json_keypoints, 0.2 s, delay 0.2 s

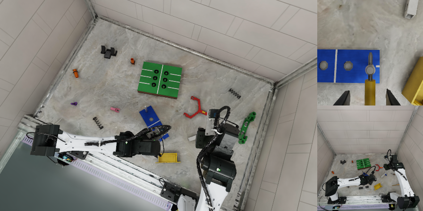R 295 -260 268, 54 19 -82, -33 94 0, 46. L 201 -82 110, 46 -31 -83, -59 -81 -3, 41. Camera 128 -128 1012, 24 10 -97, 40 -92 0
{"right": {"points": [230.1, -282.6, 366.2, 305.8, -291.2, 267.9, 283.9, -229.3, 267.5]}, "left": {"points": [145.8, -45.1, 209.7, 183.6, -106.4, 109.0, 219.2, -57.1, 110.7]}}

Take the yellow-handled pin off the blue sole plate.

{"right": {"points": [230.0, -282.4, 366.2, 305.7, -290.9, 267.9, 284.1, -229.6, 267.5]}, "left": {"points": [144.5, -44.4, 206.6, 183.6, -103.7, 105.9, 216.6, -58.9, 107.8]}}
